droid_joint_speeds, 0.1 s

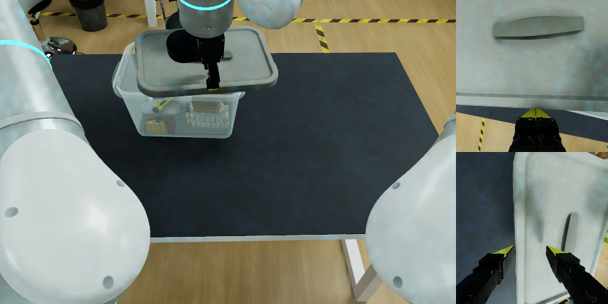R joints -132 46 19 105 -78 26 56, 758 62 233, 29 4 -96, 94 15 29, 54. L joints 118 33 -7 57 71 8 58, 985 98 231, 2 0 -100, -15 99 -1, 0. Camera 53 44 795, 65 -2 -76, -2 -100 1

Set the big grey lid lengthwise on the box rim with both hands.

[-0.17, -0.13, 0.20, -0.11, 0.00, -0.15, 0.21, 0.38, -0.05, 0.01, 0.04, -0.04, 0.00, 0.01, 0.17, 1.00]
